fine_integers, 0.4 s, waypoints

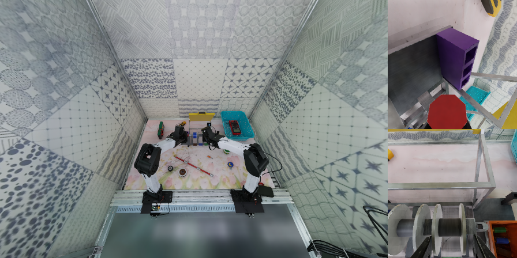R 433 -65 133, 75 1 -66, 0 -100 -1, 44. L 455 115 101, 67 -34 -66, 71 0 71, 18. Camera -113 57 887, 63 -1 -77, -1 -100 0
43259,-6493,13308,-28552,90,-12894,4406,45504,11549,10125,17584,15235,3925,1795

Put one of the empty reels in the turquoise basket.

43360,-6143,12057,-28665,-15,-12726,2024,45502,11548,10125,17582,15238,3929,923
